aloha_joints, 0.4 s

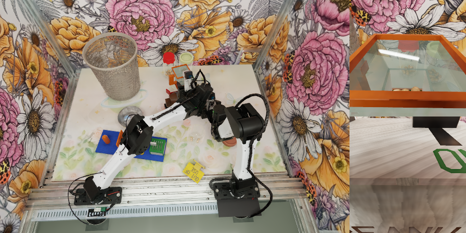R joints 11 118 34 67 -3 0, 451 -211 49, 93 23 -28, 24 -97 -1, 85. L joints -53 148 130 -14 -67 -28, 493 -89 169, 93 30 -20, 30 -95 -2, 50. Camera -155 -19 937, 51 -2 -86, -4 -100 0
[-0.921, 2.589, 2.274, -0.245, -1.174, -0.496, 0.53, 0.195, 2.065, 0.597, 1.177, -0.055, 0.002, 0.89]

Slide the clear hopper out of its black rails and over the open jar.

[-0.936, 2.567, 2.357, -0.315, -1.208, -0.486, 0.41, 0.199, 2.058, 0.591, 1.168, -0.066, 0.010, 1.00]
